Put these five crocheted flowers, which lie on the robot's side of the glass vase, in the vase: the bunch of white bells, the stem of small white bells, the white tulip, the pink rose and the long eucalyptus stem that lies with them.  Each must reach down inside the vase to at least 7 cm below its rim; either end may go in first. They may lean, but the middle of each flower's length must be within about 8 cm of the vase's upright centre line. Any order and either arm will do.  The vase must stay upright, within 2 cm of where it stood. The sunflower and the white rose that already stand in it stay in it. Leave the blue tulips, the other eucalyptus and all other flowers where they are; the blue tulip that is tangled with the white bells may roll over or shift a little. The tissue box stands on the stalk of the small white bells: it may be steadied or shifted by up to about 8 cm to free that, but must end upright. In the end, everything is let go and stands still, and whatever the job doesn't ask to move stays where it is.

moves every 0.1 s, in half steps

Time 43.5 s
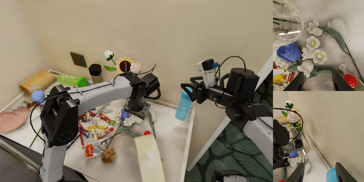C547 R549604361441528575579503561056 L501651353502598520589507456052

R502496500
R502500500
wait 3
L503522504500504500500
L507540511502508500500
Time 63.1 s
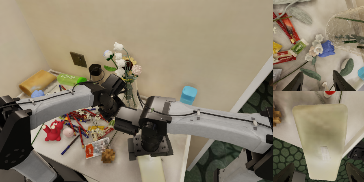C547 R510638301501600499599499512090 L477651356514593533575468559054

R507550507 L497538522502488514500
R507550505 L493546521501492508500
R509534505 L496532516501496504500
R509530505 L493536511
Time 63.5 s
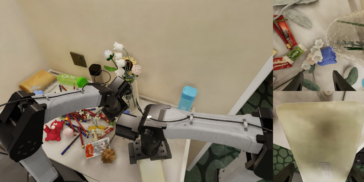C547 R511645301502600499599498513090 L478656359509594534574471561054

R505528507 L491540509
R505528507 L489544509
R507520505 L484540500495498505500
R507510505 L482540496495498505500
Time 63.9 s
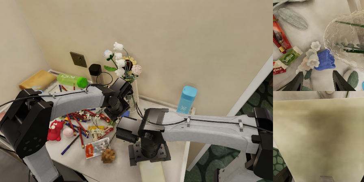C547 R511649301502600499599498513090 L480659361510593536574469560054

R505504507 L482538498497498506500
R503502506 L482540498495498505500
R503500506 L480542496495498505500
R503500506 L480542496495498505500
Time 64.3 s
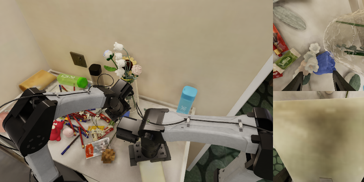C547 R511649302502600499599498513090 L480662362510593536573469560054

R503500504 L480540496495498505500
R504500502 L478536495495498505500
R502500502 L479534493493498505500
L477532491493500505500
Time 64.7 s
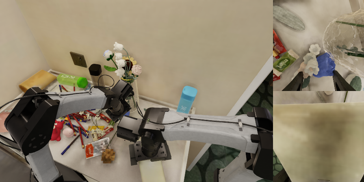C547 R511649302502600499599498513090 L481663363510592537573468560054

L477530491493500505500
L477530491493500505500
L477530491493500505500
L477528489493500505500
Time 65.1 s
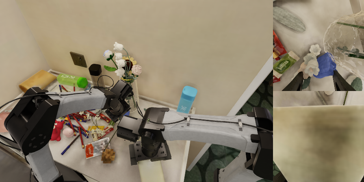C547 R511649302502600499599498513090 L480663363510592537573468560054

L481524488493500505500
L487520488493500505500
L495514491496500503500
L497510492
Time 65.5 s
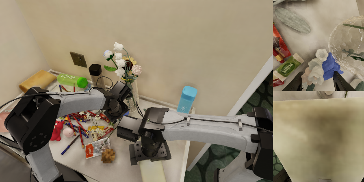C547 R511649302502600498599498513090 L478665363508593536573470561054

L499508492
L501504494
L502502496
L502500496
L502500498
R500500500500500500495 L502500500500500500495
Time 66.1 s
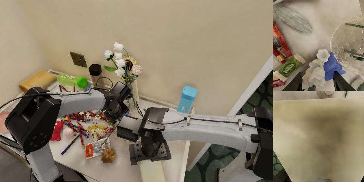C547 R511649302502600498599498513090 L478666362507593535573471561054

R500500500500500502495 L502500500500500500495
R500500500500500500492 L500500500500500500492
R500500500500500500492 L500500500500500500492
R500500500500500500492 L500500500500500500492
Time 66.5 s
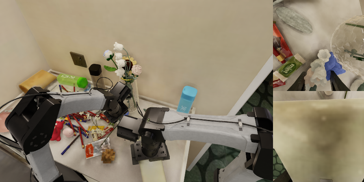C547 R511649302502600498599498513078 L478666362507593535573471561042

R500500498500500500492 L500500500500500500492
R500500498500500500492 L500500500500500500492
R500500498500500500492 L500500500500500500492
R500500498500500500495 L500500500500500500492
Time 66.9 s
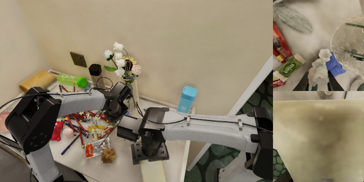C547 R511649302502600498599498513076 L478666362507593535573471561031

R500500498500500500506 L500498500500500500492
L500498500500500500492
L502498500500500498492
L502498502500500498492
